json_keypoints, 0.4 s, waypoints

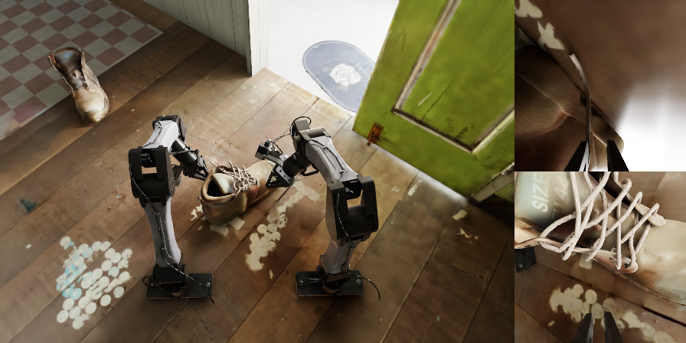R 284 -56 154, -11 64 -76, 83 -36 -43, 13. L 360 166 68, -28 -52 -81, 89 17 -41, 19. Camera -173 -31 1008, 51 1 -86, -1 -100 -3
{"right": {"points": [297.5, -133.3, 244.7, 270.4, -50.3, 160.7, 297.3, -62.1, 146.7]}, "left": {"points": [393.4, 227.9, 165.5, 377.5, 169.4, 60.1, 342.8, 162.7, 76.2]}}

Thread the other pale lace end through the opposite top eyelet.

{"right": {"points": [297.4, -133.3, 244.7, 270.6, -50.4, 160.6, 296.9, -61.9, 146.9]}, "left": {"points": [388.5, 219.4, 149.4, 365.6, 166.5, 42.3, 331.3, 158.8, 60.8]}}
